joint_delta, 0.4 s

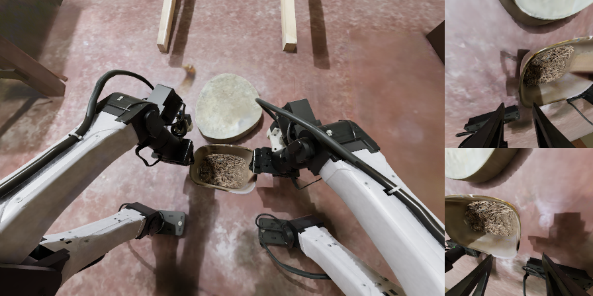R joints 18 70 51 -67 -15 19, 176 -117 122, 0 27 -96, -1 -96 -27, 73. L joints -17 78 56 -70 14 -8, 188 121 116, -10 -22 -97, -13 -96 23, 41. Camera 72 -16 599, 32 5 -95, 7 -100 -3

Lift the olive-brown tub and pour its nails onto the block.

R528482484495504592500 L492485496504497476501
